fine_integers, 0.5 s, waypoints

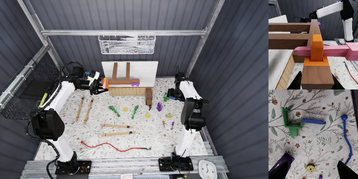R 421 -375 107, 20 -8 -98, -36 -93 1, 85. L 374 103 314, -1 -99 -16, -100 1 0, 41. Camera -131 -53 891, 64 -2 -77, -2 -100 0
42096,-37475,10733,30295,-5549,3232,8452,37393,10292,31439,13210,-13318,11259,4128

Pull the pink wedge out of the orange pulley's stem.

42082,-37476,10712,30296,-5547,3205,8424,37382,10280,31358,13235,-13253,11195,0
